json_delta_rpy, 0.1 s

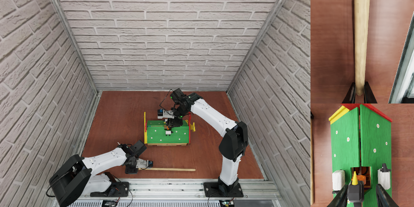R 319 -24 177, -1 40 -91, 100 -1 -2, 45. L 109 182 14, -1 -7 -100, -100 2 1, 11. Camera -118 65 903, 63 0 -78, 0 -100 0

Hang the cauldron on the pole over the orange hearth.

{"right": {"position": {"x": 0.0, "y": 0.5, "z": -1.8}, "rotation": {"roll": -0.2, "pitch": -0.1, "yaw": 0.0}, "grip": 0.50}, "left": {"grip": 0.00}}
